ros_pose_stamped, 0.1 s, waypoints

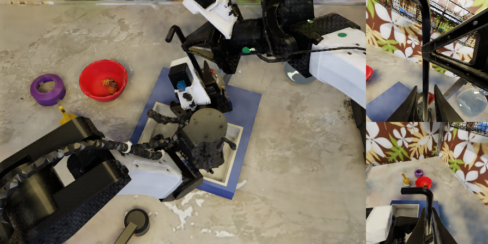R 428 -14 207, 28 84 -47, 95 -31 1, 11. L 421 -30 141, 100 6 2, 5 -93 37, 31. Camera 4 0 696, 48 0 -88, 0 -100 0
right_pose: {position: {x: 0.4277, y: -0.0141, z: 0.2071}, orientation: {x: -0.693, y: -0.505, z: -0.418, w: 0.300}}
right_gripper: {position: 0.0112}
left_pose: {position: {x: 0.4206, y: -0.0304, z: 0.1408}, orientation: {x: 0.683, y: 0.155, z: 0.705, w: 0.113}}
left_gripper: {position: 0.0309}

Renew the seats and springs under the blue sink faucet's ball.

right_pose: {position: {x: 0.4288, y: -0.0150, z: 0.2053}, orientation: {x: -0.693, y: -0.505, z: -0.418, w: 0.300}}
right_gripper: {position: 0.0000}
left_pose: {position: {x: 0.4207, y: -0.0315, z: 0.1404}, orientation: {x: 0.682, y: 0.156, z: 0.705, w: 0.112}}
left_gripper: {position: 0.0316}
